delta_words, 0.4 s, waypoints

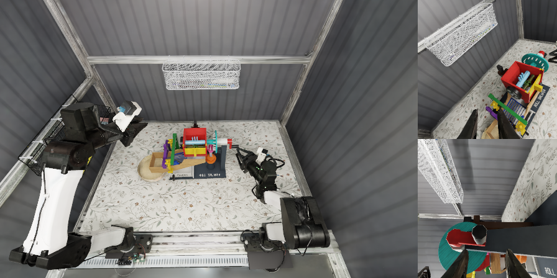R 143 702 477, -55 3 83, 4 100 -1, 42. L -241 435 427, 55 37 75, 66 36 -66, 20. Camera 894, -1 78 63, 100 1 0

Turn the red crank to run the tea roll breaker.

R right 3 up 8 away 10 cw 1 tipleft 2 L right 0 tipaway 0 open 1
